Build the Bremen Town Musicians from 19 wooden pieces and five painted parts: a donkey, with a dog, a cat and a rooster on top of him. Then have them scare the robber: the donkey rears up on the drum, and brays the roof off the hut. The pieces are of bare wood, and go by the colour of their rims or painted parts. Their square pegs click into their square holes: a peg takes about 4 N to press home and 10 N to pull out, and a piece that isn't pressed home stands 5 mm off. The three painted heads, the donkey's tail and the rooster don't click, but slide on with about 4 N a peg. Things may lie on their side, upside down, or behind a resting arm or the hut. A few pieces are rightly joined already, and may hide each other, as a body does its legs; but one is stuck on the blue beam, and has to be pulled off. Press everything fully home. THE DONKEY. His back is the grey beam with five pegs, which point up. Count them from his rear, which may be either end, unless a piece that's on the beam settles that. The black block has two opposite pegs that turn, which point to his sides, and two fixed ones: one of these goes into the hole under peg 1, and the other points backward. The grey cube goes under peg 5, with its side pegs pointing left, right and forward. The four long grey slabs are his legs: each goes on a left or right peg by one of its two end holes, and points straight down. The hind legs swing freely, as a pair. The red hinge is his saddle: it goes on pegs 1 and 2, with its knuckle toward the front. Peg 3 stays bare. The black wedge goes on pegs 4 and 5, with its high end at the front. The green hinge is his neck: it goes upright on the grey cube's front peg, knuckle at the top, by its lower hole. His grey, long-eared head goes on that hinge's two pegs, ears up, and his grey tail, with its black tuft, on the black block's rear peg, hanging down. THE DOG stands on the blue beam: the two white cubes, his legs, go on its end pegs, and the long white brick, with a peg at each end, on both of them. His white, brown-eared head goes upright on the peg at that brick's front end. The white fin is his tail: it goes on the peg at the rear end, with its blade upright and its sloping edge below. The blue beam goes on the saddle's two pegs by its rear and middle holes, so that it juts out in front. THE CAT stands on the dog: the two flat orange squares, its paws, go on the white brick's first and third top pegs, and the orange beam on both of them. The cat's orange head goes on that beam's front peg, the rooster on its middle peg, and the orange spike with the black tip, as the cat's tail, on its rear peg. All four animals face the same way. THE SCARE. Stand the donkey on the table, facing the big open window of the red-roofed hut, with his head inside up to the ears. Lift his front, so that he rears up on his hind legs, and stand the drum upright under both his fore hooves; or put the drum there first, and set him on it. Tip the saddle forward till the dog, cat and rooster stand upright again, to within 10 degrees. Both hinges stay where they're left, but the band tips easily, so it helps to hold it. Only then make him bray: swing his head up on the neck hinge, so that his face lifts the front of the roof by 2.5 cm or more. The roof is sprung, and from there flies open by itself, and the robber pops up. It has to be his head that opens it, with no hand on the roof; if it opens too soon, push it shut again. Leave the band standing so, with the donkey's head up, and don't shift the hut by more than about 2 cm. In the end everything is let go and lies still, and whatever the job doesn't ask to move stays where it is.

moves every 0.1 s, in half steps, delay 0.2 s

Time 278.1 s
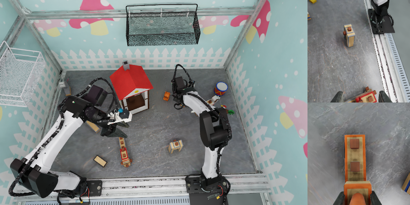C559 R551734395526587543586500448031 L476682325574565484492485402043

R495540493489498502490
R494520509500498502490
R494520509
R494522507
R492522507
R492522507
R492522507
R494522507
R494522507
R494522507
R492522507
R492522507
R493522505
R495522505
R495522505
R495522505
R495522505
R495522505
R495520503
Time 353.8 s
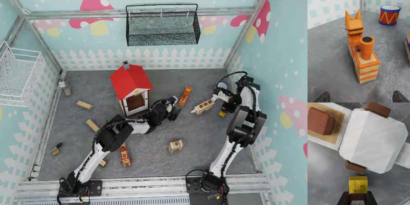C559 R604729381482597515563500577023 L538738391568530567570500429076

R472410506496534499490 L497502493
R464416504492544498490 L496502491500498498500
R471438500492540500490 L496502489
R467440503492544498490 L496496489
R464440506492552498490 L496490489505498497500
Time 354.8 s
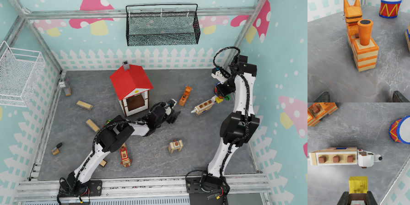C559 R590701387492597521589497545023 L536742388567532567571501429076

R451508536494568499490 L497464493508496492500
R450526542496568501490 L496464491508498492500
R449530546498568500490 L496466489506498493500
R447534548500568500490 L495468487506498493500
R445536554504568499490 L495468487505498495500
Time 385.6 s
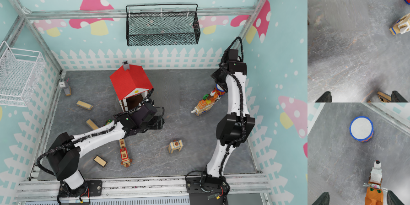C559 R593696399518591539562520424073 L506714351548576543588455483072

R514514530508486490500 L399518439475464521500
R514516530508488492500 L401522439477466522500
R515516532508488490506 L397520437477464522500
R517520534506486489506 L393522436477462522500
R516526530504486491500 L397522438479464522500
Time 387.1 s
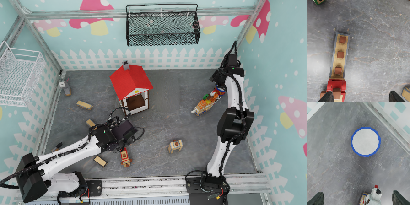C559 R599709407519589541578511439085 L468718326510594533583473549068

R525538524501490484507 L384532432481460529500
R523534524501492486500 L391530437481464529500
R525536524501492484500 L387532434481462531500
R526536522503492484500 L391532435483464531500
R526534520503494484500 L391532437483464531500
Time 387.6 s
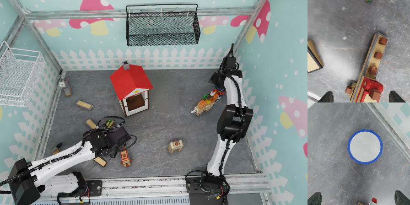C559 R601716410521589540583506444091 L456722318499597526572483567068

R526532522503496486500 L400532443483468529500
R523528524505496489500 L410530452486474526500
R522526521504498491500 L419528458486480526500
R520520519506498491500 L427524459489484524500
R519516516506498491500 L434520463489488522500
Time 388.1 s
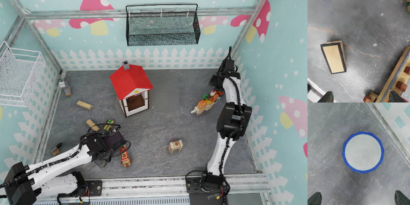C559 R603723411523589539585501447091 L446727312489598519559491580068

R517516514504500491500 L436518464489490522500
R515518516504500493500 L441518469489492520500
R515520516504500493500 L447520472489494520500
R515520518505500495500 L450522475492496519500
R515512518506500493500 L454518476492498519500
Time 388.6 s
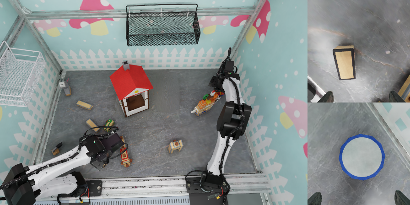C559 R605726413524589539585500448091 L442730310486598517555494583068

R515506516508502493500 L454514476492498519500
R512502513505502495500 L456508476492498519500
R512500513507502495500 L454508476492498519500
R512500511505502495500 L453508473489498520500
R512500511505502495500 L453508473489498520500
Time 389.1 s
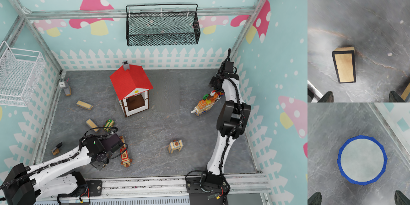C559 R605728413524589539586500448091 L442732310486598517554493584068

R510500510505502495500 L453508473489498520500
R510500512505500495500 L453508473489498520500
R510500512505500495500 L453508473489498520500
R510500510505502495500 L453508471489500520500
R510498512505502495500 L453508471489500520500
R510498512507502495500 L453508471489500520500
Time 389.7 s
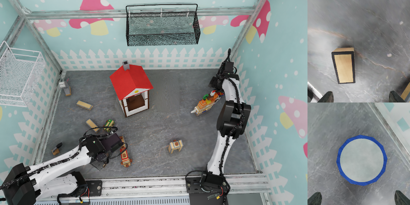C559 R605728413524589539586500448091 L442732310486598517553493584068

R510498512507502495500 L453508471489500520500
R510498512507502495500 L453508471489500520500
R510498510507502495500 L453508471489500520500
R510498510505502495500 L457504474492500519500
R508500508505502495500 L465500480493500515500
R509500506 L475498484495500511500
R509500506 L480498487496500509500
R507502504 L482498488496500509500
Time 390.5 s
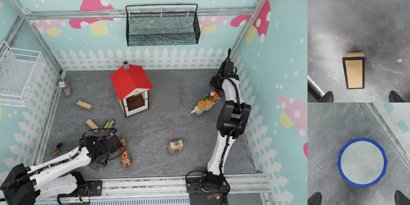C559 R606728414524588540586500448091 L438733308482597515554497584068

R507502504 L484498488496500507500
R507502504 L484498488494500507500
R507500504 L484498488494500507500
R507502504 L484498488494500507500
R507502504 L484498488494500507500
R507502504 L484498488496500507500
R507502504 L486498489496500507500
R507502504 L486498489496500507500
R505502503 L486498489494500507500
R503500503 L484498488494500507500
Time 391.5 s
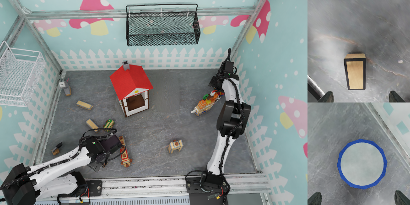C559 R606728415525588541585500448091 L438733308481597515554498584068

L486498489494500507500
L486498489494500507500
L486498489496500507500
L486498489496500507500
L486498489494500507500
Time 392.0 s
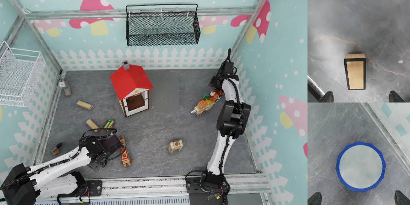C559 R607728415526587541585499447091 L438733308481597515554498584068

L486498489494500507500
L486498489494500507500
L486498489494500507500
L486498489494500507500
L486498489494500507500
L486498489494500507500
L488498491497500505500
L491498494
L495498497
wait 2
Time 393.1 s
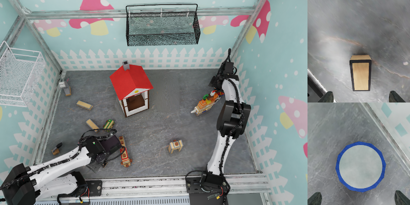C559 R607728415526587541585499447091 L436733307479597513554501584068

hold
hold
hold
hold
R505504513502498502500 L500518502500498500500
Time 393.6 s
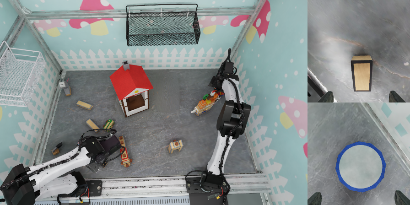C559 R607728415526587541585499447091 L436732307478597513554501584068

R512508529505496503500 L497536503
R519518537505496503500 L495546505500496500500
R524524538 L498546510
R521524535 L505538515
R517520534506498499500 L507536516
R513516536506498499500 L507530516
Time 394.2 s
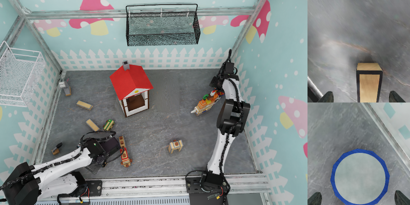C559 R609733418525588541585500447091 L434739306476596511552503586068

R511514535508496500500 L505526513
R511512533508496500500 L507514514503502495500
R512510529508498500500 L508506512503502495500
R510502527506498499500 L508502510503502495500
R509498524508498500500 L507502506
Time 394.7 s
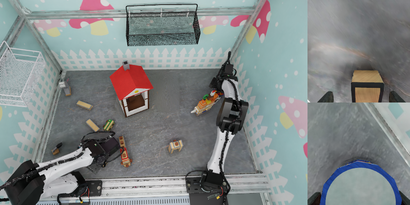C559 R611740421525588540585500448091 L433743307477597512551501586068

R509496523508498500500 L507502506
R509500516504498499500 L505502505
R508504510 L505504505
R507508506500498498500 L505504503
R507504504 L505504503
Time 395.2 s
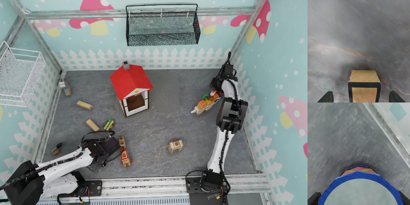C559 R612741422525588541585500447091 L434743308478597513551500586068

R507504504 L505504503
R507504504 L505504503
R507504504 L505504503
R507504504 L503502503
R505504503
R505504503
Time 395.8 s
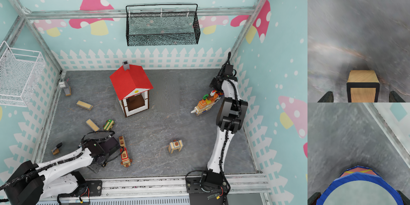C559 R612742422525588541585500448091 L434743308479597513552499586068

R505504503
R505504503
R505504503
R505504503
R503506503
R502506500
R502504500
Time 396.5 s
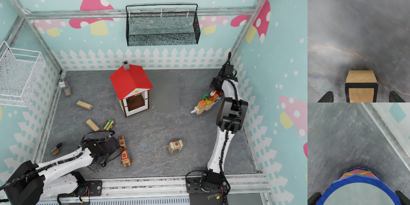C559 R612741423525587542585500448091 L434743308479597514552499585068

hold
hold
R500502502500500500460 L500502500500500500460
R500502502500500500460 L500502500500500500460
R500502502500500500460 L500500500500500500460
R500502502500500500460 L502500500500500500470
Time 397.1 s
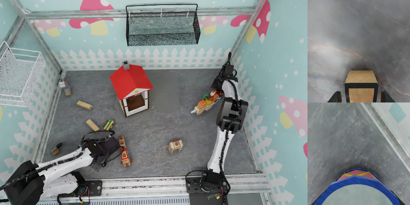C559 R613742423525587542586500448073 L434743308479597514552499585040

R500502502500500500460 L502500500500500500471
R500502502500500500460 L500500500500500500471
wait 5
R500492502 L500490500
R500482500 L500482500
R498462500 L502464500
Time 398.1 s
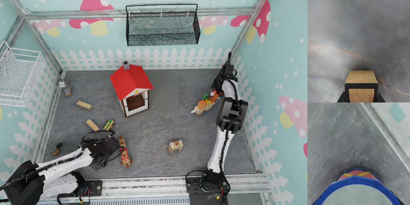C559 R613742423525587542586500448072 L434743308479597514552499585030

R498444498 L502448500
R484418497500502498490 L503454503
R471402494 L500468498
R460392487505504497490 L497484495
R462406488504504499490 L498486498
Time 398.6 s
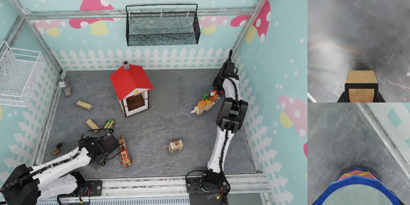C559 R613738424525588541585499448072 L435738309480597515552498585030

R448390486509504498490 L502486500
R443368488513504497490 L503488503
R437350486517504496490 L505488503
R451360489517504496490 L505488503
R467380491517504496490 L505488503
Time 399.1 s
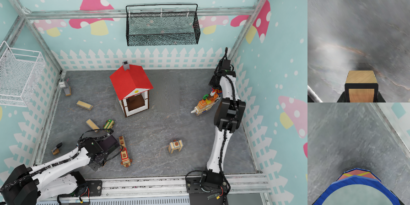C559 R606733421525590536585497448072 L434738308478597513552500585031

R465388484515506497490 L505488503
R452388475513506497490 L505488503
R433376469513504497490 L505488503
R438380474515502497490 L505490503
R435380469515502497490 L503494503
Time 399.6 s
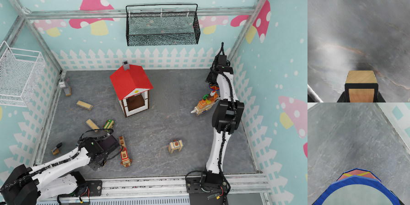C559 R597722420527588539585497448072 L434737308479597513552500585031

R441388460513504499490
R437392453511504498490
R446404457509502498490
R443406453509502498490
R440410448509502498490
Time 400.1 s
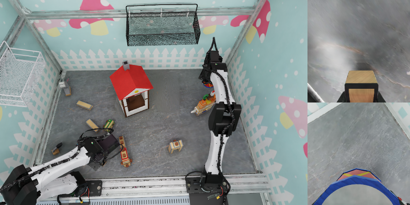C559 R585712417527587542586498450072 L434736308479597513552500585031

R435408441509502498490
R446414447509502498490
R445414443508502500490
R446418439508502500490
R439418431509502498490 L500498500
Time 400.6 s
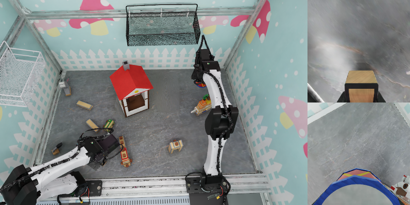C559 R572704412526587543588497453072 L434736308479597514552499585031

R450424438509502498490
R451426436509502498490 L502494500
R451430432507502497490 L502492500
R445434423507500497490 L502488500500502498490
R455438433506500499490 L500492500
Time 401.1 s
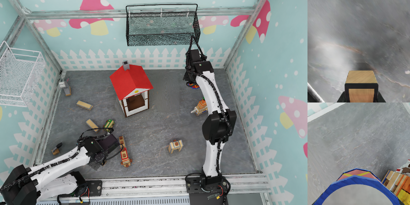C559 R560698405525586544589497455072 L434735309479597514552499585031

R456438429506500499490 L500488500499504496490
R461440428506502499490 L504480501499506494490
R454442418507500497490 L507474504500510492490
R461446426507500497490 L505480503499508494490
R463448424507500497490 L506480501497510493490
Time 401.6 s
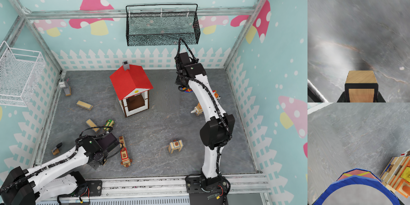C559 R548695396524587544591496459072 L435733309482597515553497585031

R465452425507500497490 L508476502497514493490
R459456415505500497490 L511466505500516490490
R469456426 L509472504500514492490
R472458424507500497490 L510470502500518490490
R474464421505500497490 L510466502498520489490
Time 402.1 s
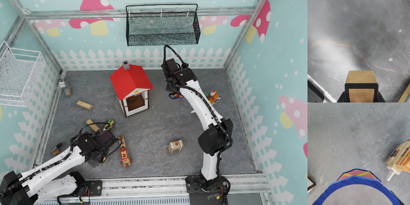C559 R536692386522587545593494465072 L437727311488598517558493581031

R468468413505498495490 L513456505501524488490
R475466427505498497490 L511464505500520490490
R477472427505500497490 L511464505500524490490
R479478428507502497490 L511460505500528490490
R473484418505500495490 L517448508503532486490
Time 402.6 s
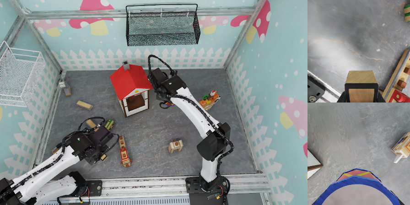C559 R524692374520587545595493471072 L439720312496598518566489575031

R479478430505500497490 L517458506505528489490
R479482436507502497490 L517460508502530490490
R482492441507506497490 L518460510502532492490
R475504435507504495490 L521450515502536490490
R483498445505504497490 L520462513502530492490
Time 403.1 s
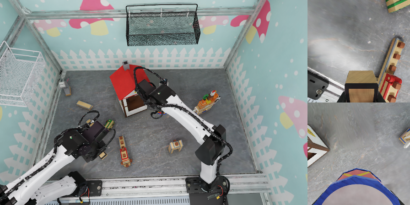C559 R514695364520587545596491475072 L441712313504598519575485565031

R481508455505506497490 L521472517499530496490
R479520467505510497490 L525478524498532500490
R469538465505512495490 L531474535498536500490
R474536470503508495490 L528480531500530498490
R474540480505512497490 L529494537498526500490
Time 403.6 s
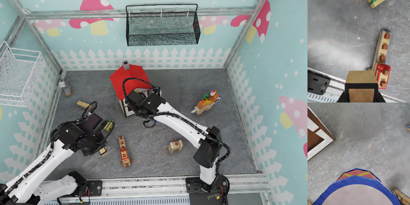C559 R506700356519587545596492475072 L444704316509598517584484552031

R477540495506518499490 L533508544496526501490
R488526497506516499490 L528510541496520501490
R497510495506510499490 L520506529500514498490
R508484493508506500490 L513496515505508495490
R514474493508506500490 L512492513508504493490
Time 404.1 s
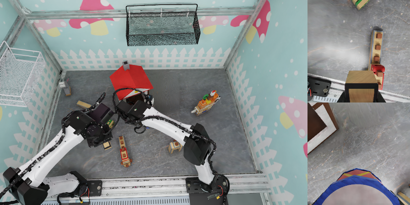C559 R498712354523587543595490470072 L448704322507599510591490541031

R516474491507504497490 L512492513508504493490
R516474491507502497490 L510494512506504493490
R516474491507502497490 L510494512506504493490
R516474491507502497490 L512494513506502493490
R519474490505502497490 L510494512508502493490
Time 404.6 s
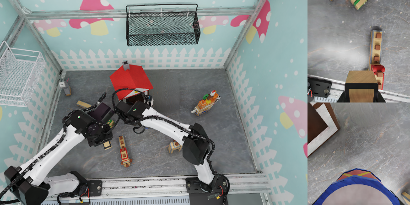C559 R497712354522587543594491468072 L448705323507599509592490539031

R519474490505502495490 L510494512508502493490
R519474490505502495490 L510494512508502493490
R519474490505502495490 L510494512508502493490
R519474490505502495490 L510494512508502493490
R519474490505502497490 L510494510505502495490
R516474491505502497490 L507496508503502495490
R514476493 L505498505
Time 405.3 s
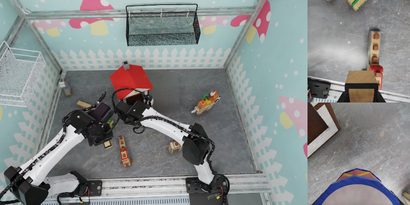C559 R497712354523587543594491468072 L449704323509599511592488538031

R511476494 L503498503
R509476496
R509476496
R507478495
R507478495
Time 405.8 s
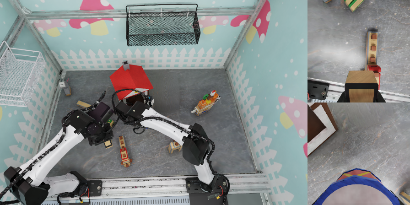C559 R498712354524587544594490467072 L449704324510599512592486537031

R507478495
R507478495
R509478496
R507478497
R507480497
R506484499
R504486499
R504486499
R504486499
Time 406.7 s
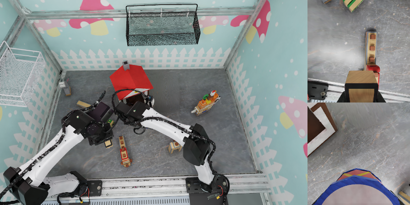C559 R498711354525586544594490467072 L449704324511599512592486537031

R504486499
R504486499
R504486499
R504486499
R502488498
R502492498
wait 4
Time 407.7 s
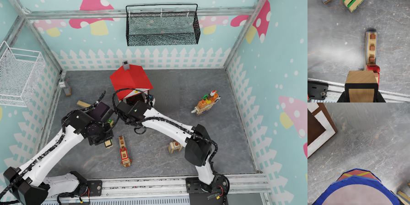C559 R499709353524586545594491467072 L449704324511599512592486537031

hold
R500500500
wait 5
R505510503500506498490 L489494502502496498490
R509520506498510498490 L479488504504494499490
R500548508499516496490 L465484501505490497490
R492578508497520493490 L459486493504488499490
R490578508498518491490 L468494489500492500490
R477592513497516493490 L474506486498492502490
R463590519500514500490 L476516487495492503490
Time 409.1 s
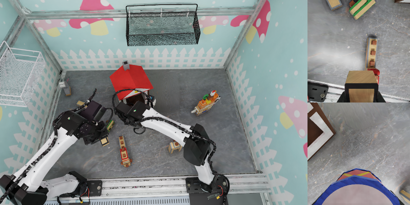C559 R499712354527586544592492461072 L444701325513598518588481543031

R454590523502514502490 L476520487495490503490
R455580535502514509490 L483518492496490501490
R464568541503514513490 L490516498496492501490
R474554543503512515490 L494514501496492501490
R482544535501510513490 L498512502498494502490
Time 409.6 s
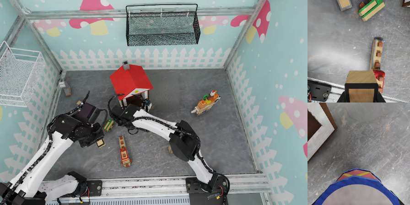C559 R492725357529586543588493453072 L440702324511598518586481547031

R490550526498508508490 L500512502
R495556515495504503490 L500510502
R497562505492502500490 L500510502
R502566500490502498490 L500510500
R504564499491502496490 L500510500
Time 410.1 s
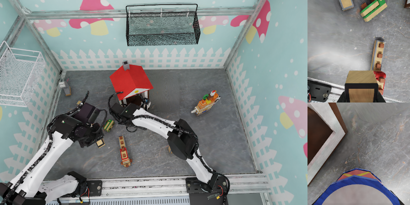C559 R489727362525585546587502450072 L440702324511598518586481548031

R506566499489502495490 L500508500
R506566499489502495490 L500508500
R506566499489502495490 L500508500
R507562497489502495490 L500508500
R509556498489502495490 L500508500
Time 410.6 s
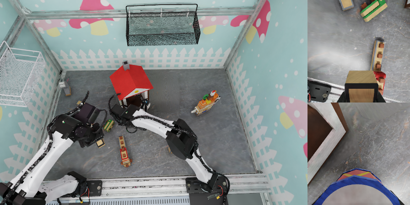C559 R489730362524585546587502450072 L440702324511598518585481549031

R509552498491502496490 L500508500
R509550498489502495490 L500508500
R509548496489502495490 L500506500
R509546496489502495490
R509546498489502495490
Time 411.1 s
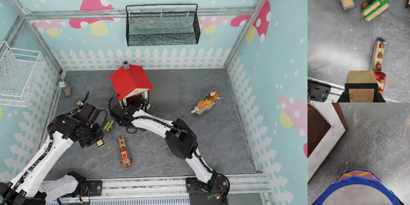C559 R489731362524585546587502450072 L440703324511598517585482550031

R509546498489502495490
R509546498489502495490
R509546496489502495490
R509548496489502495490
R509542498491502496490
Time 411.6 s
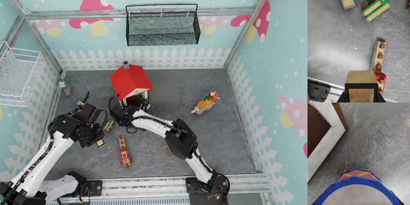C559 R489732362524586546587502450072 L440703324511598517584482550031

R507534497493502496490
R507530497492502498490
R507530497493502496490
R507530497493502496490
R507530497493502496490
R504530499494502499490
R504528499494502499490
R504524499
